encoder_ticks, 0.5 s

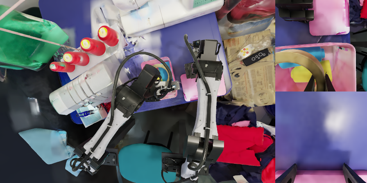R joints -7 138 114 -64 0 -18, 470 -285 14, 5 1 -100, 19 -98 0, 79. L joints -37 138 134 -70 16 43, 398 -123 110, 5 -37 -93, -99 -15 1, 16. Camera 449 -199 839, -10 24 -97, -3 -97 -24
1968,3616,3342,1324,2046,1842,79,1631,3620,3567,1250,2233,2536,16

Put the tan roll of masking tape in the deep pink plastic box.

1953,3541,3208,1366,2048,1832,80,1631,3631,3538,1266,2239,2534,0
